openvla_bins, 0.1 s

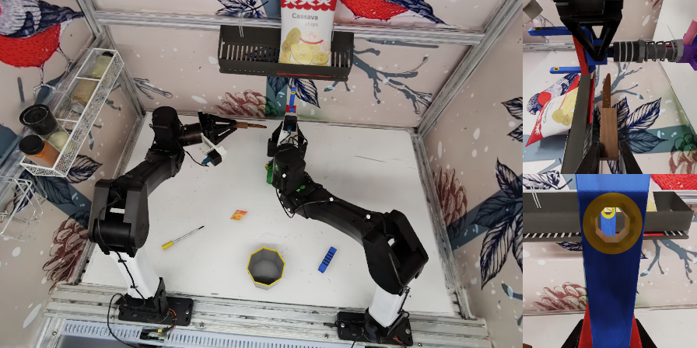R 78 -133 837, 12 -83 54, 99 11 -5, 32. L -84 -141 854, 95 -25 20, -4 53 85, 14. Camera 935, 1 -53 -85

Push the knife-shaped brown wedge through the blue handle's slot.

128 128 128 128 128 128 0 128 128 128 128 128 128 0
